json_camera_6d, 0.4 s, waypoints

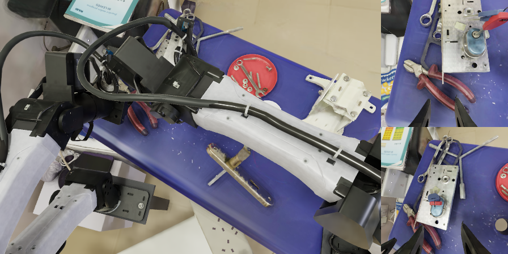R -41 -115 580, -4 -38 92, 97 22 13, 46. L -157 -68 632, 30 -23 93, 92 33 -21, 28. Camera 663, -10 -31 -95
{"right": {"position": [-0.041, -0.115, 0.580], "rotation": [0.251, -0.898, -0.361, 0.967, 0.216, 0.134], "gripper": 0.046}, "left": {"position": [-0.157, -0.068, 0.632], "rotation": [0.261, -0.915, -0.308, 0.919, 0.333, -0.212], "gripper": 0.028}}

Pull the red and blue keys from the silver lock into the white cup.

{"right": {"position": [-0.051, -0.124, 0.591], "rotation": [0.285, -0.877, -0.386, 0.957, 0.236, 0.171], "gripper": 0.046}, "left": {"position": [-0.158, -0.068, 0.632], "rotation": [0.260, -0.916, -0.306, 0.919, 0.332, -0.212], "gripper": 0.028}}
